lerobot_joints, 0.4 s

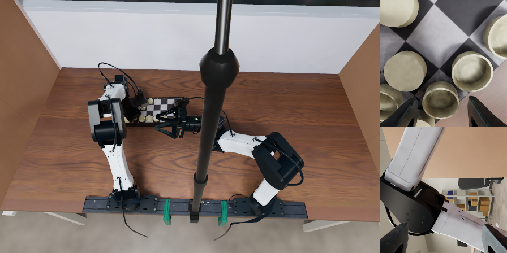R joints 44 94 47 58 -49 105, 222 138 317, -6 99 13, -11 12 -99, 57. L joints 12 120 85 -52 7 55, 400 306 65, 10 -9 -99, -71 -70 -1, 42. Camera -196 21 996, 51 1 -86, 3 -100 1
{"right_j1.pos": 44.1, "right_j2.pos": 93.8, "right_j3.pos": 47.4, "right_j4.pos": 58.3, "right_j5.pos": -49.0, "right_j6.pos": 105.3, "right_grip.pos": 62, "left_j1.pos": 11.5, "left_j2.pos": 119.7, "left_j3.pos": 85.4, "left_j4.pos": -52.0, "left_j5.pos": 6.8, "left_j6.pos": 55.5, "left_grip.pos": 46}

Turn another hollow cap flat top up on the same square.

{"right_j1.pos": 44.1, "right_j2.pos": 93.8, "right_j3.pos": 47.4, "right_j4.pos": 58.3, "right_j5.pos": -49.0, "right_j6.pos": 105.3, "right_grip.pos": 63, "left_j1.pos": 11.4, "left_j2.pos": 119.9, "left_j3.pos": 84.5, "left_j4.pos": -50.7, "left_j5.pos": 6.4, "left_j6.pos": 55.3, "left_grip.pos": 46}
